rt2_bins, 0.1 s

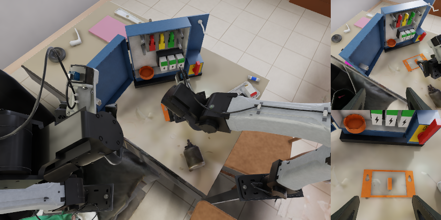R 270 -40 115, 69 7 -72, 20 -98 9, 78. L 161 175 302, 81 -15 -57, -17 -98 1, 60. Camera -60 53 693, 46 -5 -88, -6 -100 2

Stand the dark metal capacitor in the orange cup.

0 119 126 127 125 142 128 39 128 128 128 128 128 128 90
